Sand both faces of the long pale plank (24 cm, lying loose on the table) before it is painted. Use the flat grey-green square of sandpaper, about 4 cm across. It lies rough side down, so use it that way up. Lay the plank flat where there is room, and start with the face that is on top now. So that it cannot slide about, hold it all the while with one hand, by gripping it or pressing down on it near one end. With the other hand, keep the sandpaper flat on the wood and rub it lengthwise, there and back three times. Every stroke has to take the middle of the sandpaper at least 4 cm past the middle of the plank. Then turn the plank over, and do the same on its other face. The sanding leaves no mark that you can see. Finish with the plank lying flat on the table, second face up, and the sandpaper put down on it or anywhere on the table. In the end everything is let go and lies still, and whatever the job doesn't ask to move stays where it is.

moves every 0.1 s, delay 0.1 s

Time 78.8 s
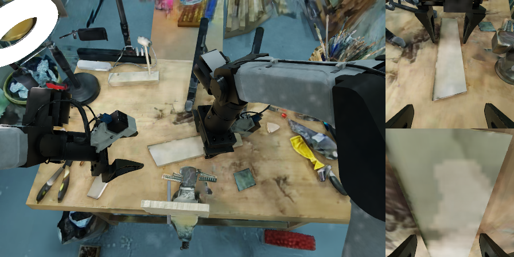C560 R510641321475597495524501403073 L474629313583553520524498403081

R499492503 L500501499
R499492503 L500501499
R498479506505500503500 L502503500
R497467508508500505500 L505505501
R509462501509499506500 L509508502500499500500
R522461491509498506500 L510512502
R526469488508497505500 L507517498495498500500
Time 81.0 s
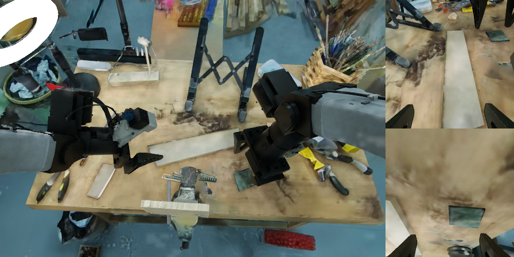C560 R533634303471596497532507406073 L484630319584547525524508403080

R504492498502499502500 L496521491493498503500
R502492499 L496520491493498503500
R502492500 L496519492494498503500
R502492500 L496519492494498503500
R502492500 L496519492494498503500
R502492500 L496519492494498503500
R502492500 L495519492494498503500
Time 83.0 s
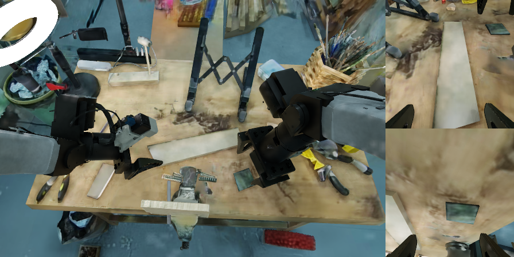C560 R534632302469595498533509406073 L484634317583550523525503403080

L499502499
L499502499
L499502499
L499502499
L499502499
L500505498
L501507497498499501500
L501508497
L502507499499500500500
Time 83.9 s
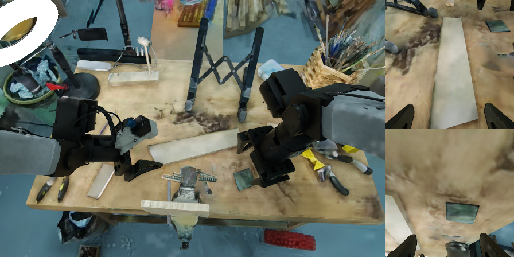C560 R534632302469595498533509406073 L483637316582552523526501403080

L502507499498500500500
L502506498
L502504499
L502505499499500500500
L501505498
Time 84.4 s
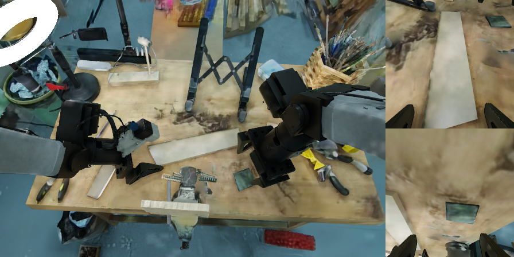C560 R534632302469595498533509406073 L484640315582553521526499403080

L501505498498500500500
L501506498
L501506498
L500500500500500500500
L500500500
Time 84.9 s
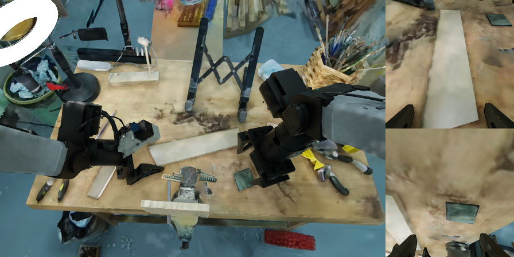C560 R534632302469595498533509406073 L484640315582552521525499403080

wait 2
R501503499499499500493
R501506498498499500493
R501507497
R501510496497499499500
R501512496496499499500
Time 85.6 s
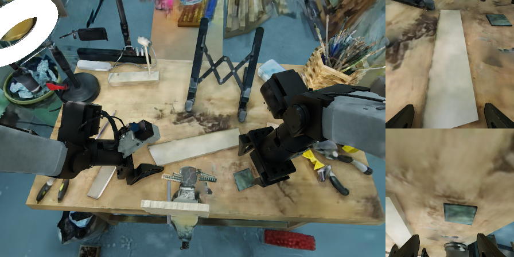C560 R534633301469595497533508406067 L484640315582552521525499403080

R501512497496499499500
R501514496495499498500
R501514495495500498500
R501514496495500498500
R501514496495500498500
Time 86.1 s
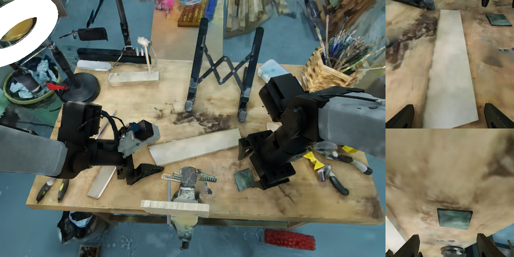C560 R535635300470595494534505406067 L484640315582552521525499403080

R500515496495500498500
R500513497496500499500
R501514496495500498500
R500514497495500498500
R500512498496499499500
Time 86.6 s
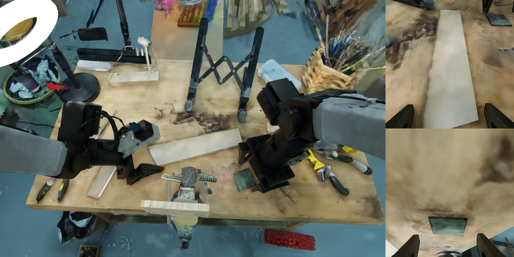C560 R535639298472595489534499406067 L484640315582552521525499403080

R500512498496500499500
R500512497496500499500
R500512498496500499500
R500513497496500498500
R500513497496500498500
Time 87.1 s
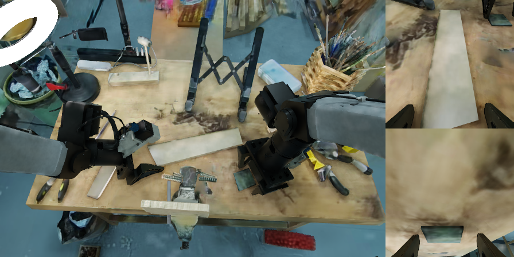C560 R535640297473595486534496406067 L484640315582552521525499403080

R500512497496500498500
R500500500500500500500
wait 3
R499501501500500500462 L500499501501500500465
R500501501500500500462 L500499501501500500465
R500501501500500500482 L500500499500500500483
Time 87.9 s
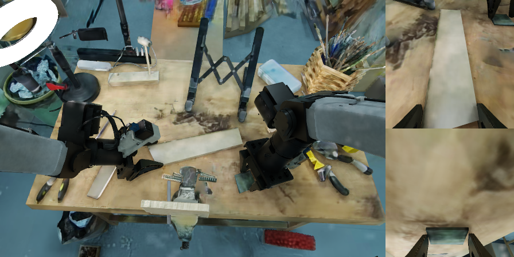C560 R535640297473595486534496406041 L484640315582553521526499403058

R500501501500500500488 L500500499500500500488
R500501500500500500488 L500500500500500500488
R500501500500500500488 L500500500500500500488
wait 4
R500489501
R501478502
R493474519
R484474541506500501490
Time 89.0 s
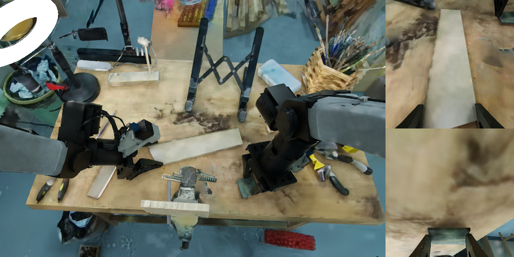C560 R536637295474595482534492406041 L484640315582553521526499403058

R481481543507500501490
R481494538503501499490
R481501535
R479503537501501497490
R484502525
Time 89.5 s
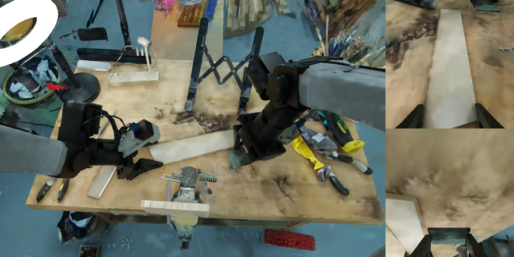C560 R530633312472595489533499406041 L484640315582553521526499403058

R486501522501501497490
R488502521501502497490
R488503523501501497490
R490503519501501497490
R491502517501501497490
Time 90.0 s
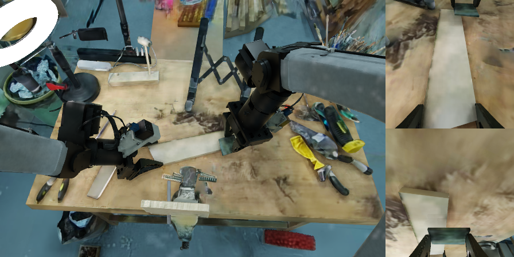C560 R526634319472595490533499405041 L484640315582553521526499403058

R491502515501501497490
R492502514501501497490
R492503513501501497490
R493503512501500497490
R493503512501500497490
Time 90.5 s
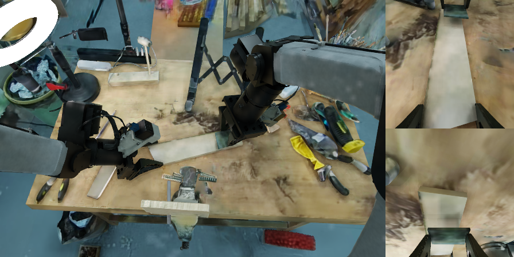C560 R524634323472596491532500405041 L484640315582553521526499403058

R494503510500500497490
R495502507500500497490
R496502506500500497490
R496502506501500497490
R495502506501500497490
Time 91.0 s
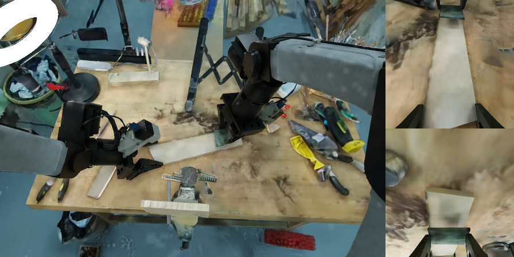C560 R523634324472596490532500405041 L484640315582553521526499403058

R496503506501500497490
R495502506501500497490
R496503506
R496502506
R496502506
R496502506
R496502506
R496502506
R497502504
R499502502
hold
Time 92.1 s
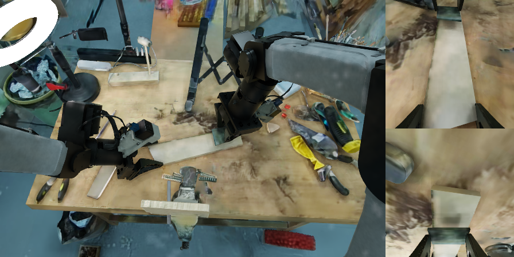C560 R522634325475596491532500405041 L484640315582553521526499403058

hold
hold
hold
R499507499498500499490
R500516496496500499490
R502521494495500498490
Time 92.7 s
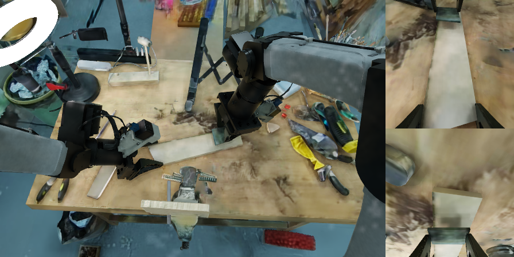C560 R522637325476596489532497405041 L484640315582553521526499403058

R503522493494500498490
R503518493496500499490
R503518493496500499490
R490517488496500498490
R477516483496500498490
R464515480496500498490
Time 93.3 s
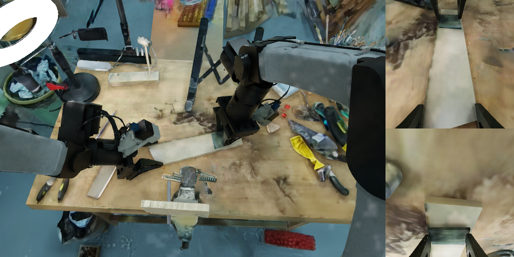C560 R520638324477597488532496405041 L484640315582553521526499403058

R458515478495500498490
R460516480495501498490
R460517481496502498490
R453515481496502499490
R448514479496502498490
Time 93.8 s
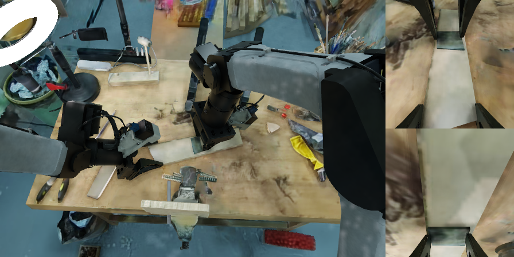C560 R501638319479597489534497406030 L484640315582553521526499403058

R459515479495502498500
R471514484495504498500
R483514487495503498500
R491514489495502498500
R512512495497501496500
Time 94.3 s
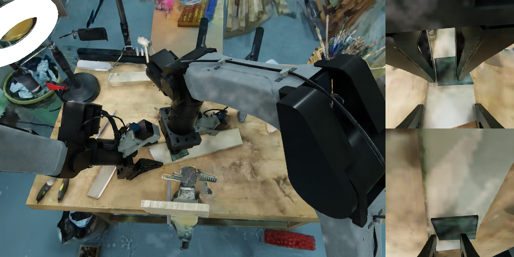C560 R491638317479597488532496405029 L484640315582553521526499403058

R528509500498501494500
R542509503498500494500
R553509506498500495500
R563509509499500494500
R553507506499499494500
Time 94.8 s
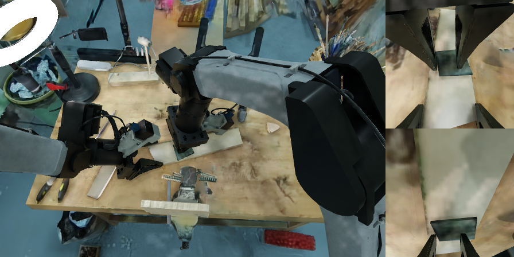C560 R501638319478597487530494405029 L484640315582553521525499403058

R551507505500498494500
R554506505500497494500
R561505506500498495500
R551506504500498495500
R546505502500497495500
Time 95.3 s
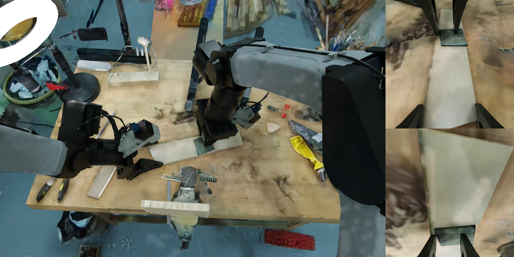C560 R515638323479597487529494404029 L484640315582553521525499403058

R542505500500496495500
R537504499500497495500
R531504498500498495500
R508505491499498497500
R490507486498498499500
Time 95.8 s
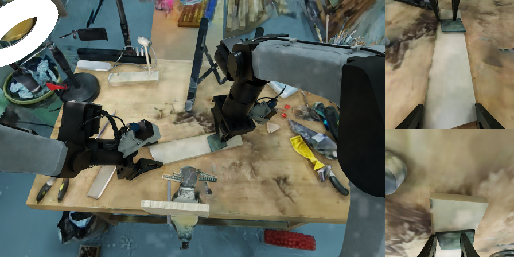C560 R521638325480597487531494405029 L484640315582553521525499403058

R491506486
R479506483
R466505481497500500500
R456504479497500501500
R465505485497501501500
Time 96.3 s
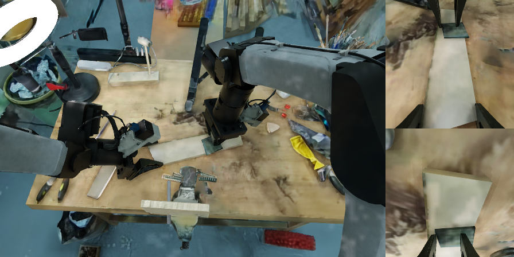C560 R511638320483598487534493406029 L484640315582553521525499403058

R467505489498503501500
R465505490498503501500
R458506487498502501500
R467507487498502501500
R472508489497502501500
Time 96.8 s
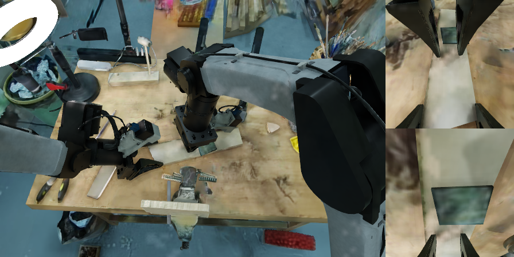C560 R497638317483598488533494406029 L484640315582553521525499403058

R474510490497503501500
R479508492497502501500
R486508491497501501500
R507507497498501499500
R525506502499501496500
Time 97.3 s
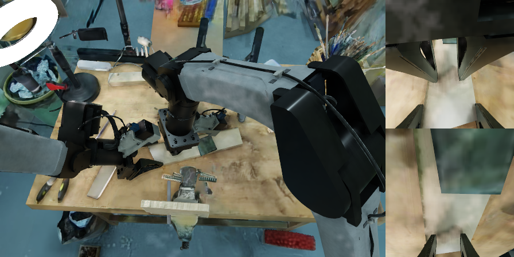C560 R491638316483598489532494405029 L484640315582553521525499403058

R538506505499500497500
R551506507498500497500
R560507510499500496500
R549506507500499496500
R548507505500498496500
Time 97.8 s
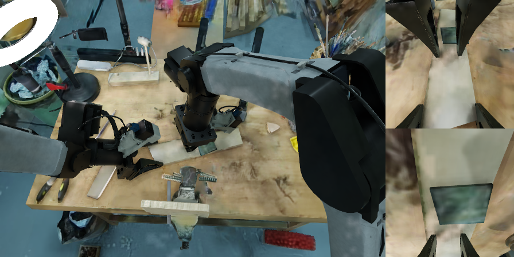C560 R503638319483598487531493405029 L484640315582553521525499403058

R550506505500498496500
R557504508500499496500
R548504507501499496500
R544506504501498496500
R541505502501498496500
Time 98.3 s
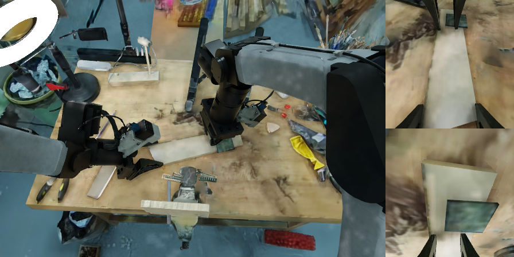C560 R517638323482598487531493405029 L484640315582553521525499403058

R536503500500499496500
R530503499500499496500
R507505493499499498500
R488507487498499500500
R489507487
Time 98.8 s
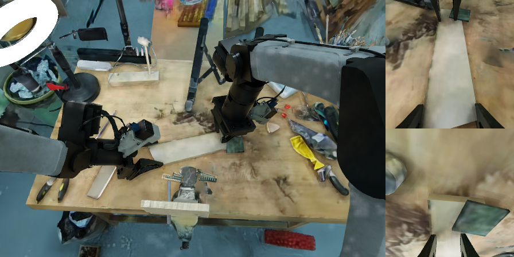C560 R522638325483598488531494405029 L484640315582553521526499403058

R477506484
R465506482
R458508482
R466508487
R466507488498502501500
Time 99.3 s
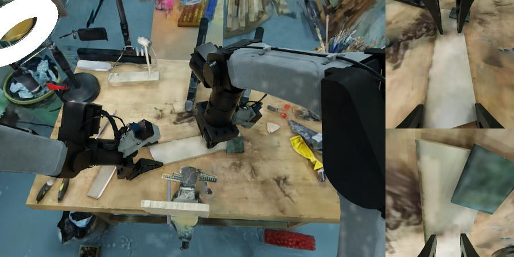C560 R510638320485598488533494406029 L484640315582553521526499403058

R463505487497502501500
R456505486497502501500
R466504487497502501500
R472505488497502501500
R475507489497502501500
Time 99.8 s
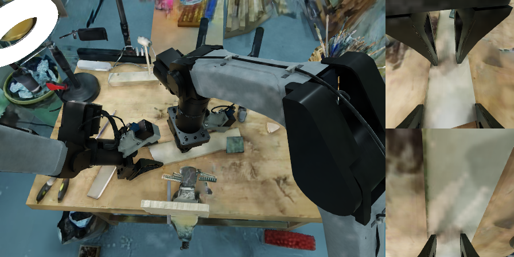C560 R495638318485598490533495406029 L484640315582553521526499403058

R480509490497502501500
R487510490497502501500
R509510495497501498500
R526507501498501496500
R539508503498500496500
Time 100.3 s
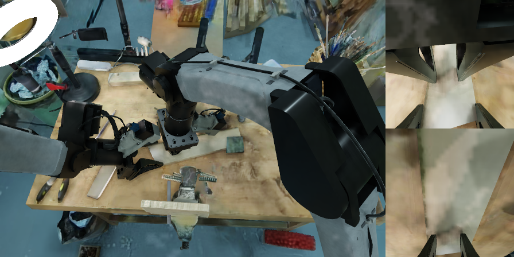C560 R491638317485598490532495405029 L484640315582553521526499403058

R551508506498500497500
R560508509498500496500
R550510506499500496500
R548511504500498496500
R548511503500498495500
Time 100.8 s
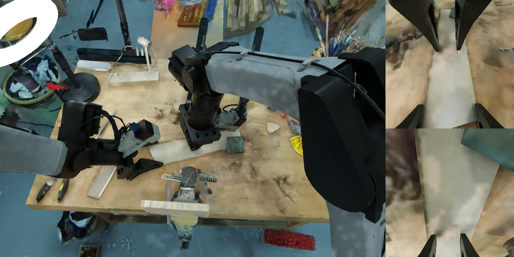C560 R504638320483598489531494405029 L484640315582553521526499403058

R551509504499499494500
R549508504499500494500
R543510502500499494500
R538508500500499494500
R535510498499499494500
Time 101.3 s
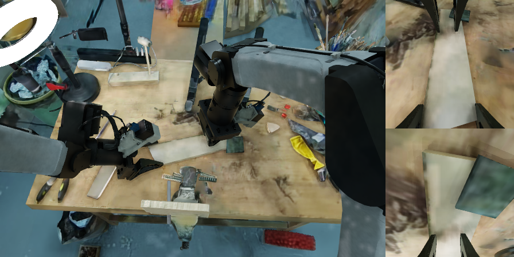C560 R515638323483598489532495405029 L484640315582553521526499403058

R532508498499500494500
R531508498499500494500
R530507498500500494500
R530507498499500494500
R527506497499501494500
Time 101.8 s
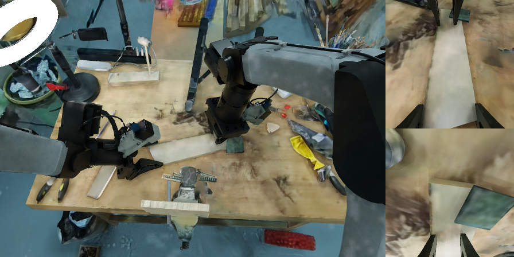C560 R519639325483598489533495406029 L484640315582553521526499403058

R525505497499501495500
R523504496499501495500
R522504495499501495500
R520504495499501495500
R519503494499500496500
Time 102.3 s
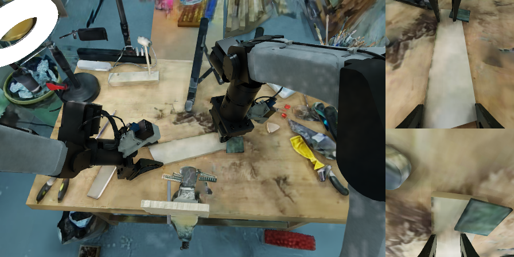C560 R521639325484598490532495406029 L484640315582553521526499403058

R518503494499500496500
R500500500500500500500
hold
hold
R502500501
R502500501
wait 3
R499494499
R497487499
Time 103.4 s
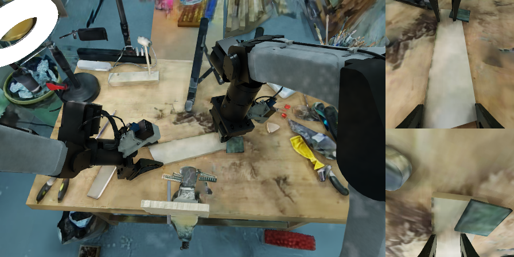C560 R521638325485598489532494406029 L484640315582553521526499403058

R498482500502504503500
R500479502504508505500
R507482499505511507500
R512485495505511508500
R515490493503511509500
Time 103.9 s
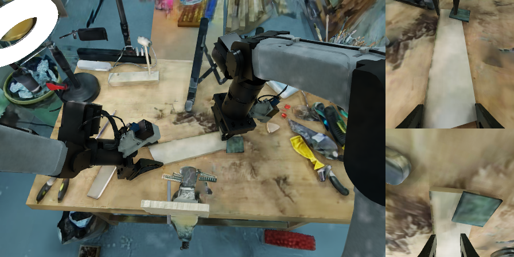C560 R523635325482598493525498403029 L484640315582553521526499403058

R513494492502509508500
R507494493501506507500
R504493493502506507500
R504493494503507508500
R506493493503509508500
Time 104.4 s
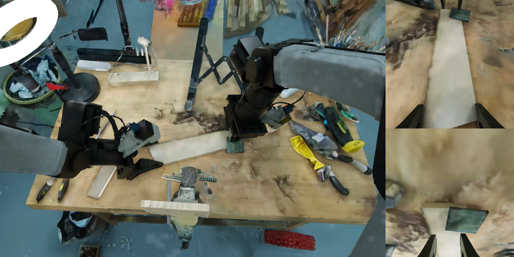C560 R527635324477597497516501401029 L484640315582553521526499403058

R506493493502508508500
R505493493502507507500
R504493494502506507500
R502492494502505506500
R501492495501503505500
